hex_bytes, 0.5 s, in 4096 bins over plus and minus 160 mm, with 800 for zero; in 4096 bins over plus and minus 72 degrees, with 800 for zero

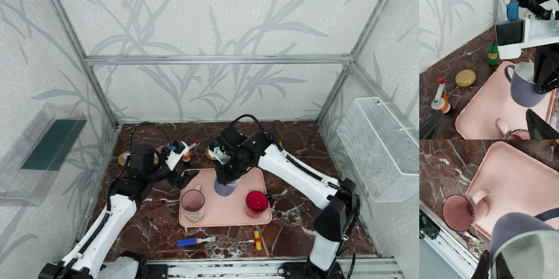R 39 688 383, -38 92 5, 78 29 56, 6. L -79 640 424, 71 41 57, 62 2 -78, 96. Camera 889, 0 77 64, 100 0 0

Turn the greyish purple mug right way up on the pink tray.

72B764AC278478B71BFFF7CB4EA5C0A2E61D646000
